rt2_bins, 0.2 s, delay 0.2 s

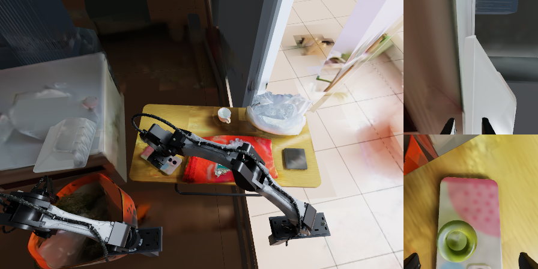R 322 206 59, 29 40 -87, 81 -59 0, 92. L 262 677 22, 100 3 -6, 6 1 100, 26. Camera -141 48 968, 51 -2 -86, -8 -100 -2

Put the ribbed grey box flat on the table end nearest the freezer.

0 128 128 125 128 128 128 0 135 128 128 128 128 128 183
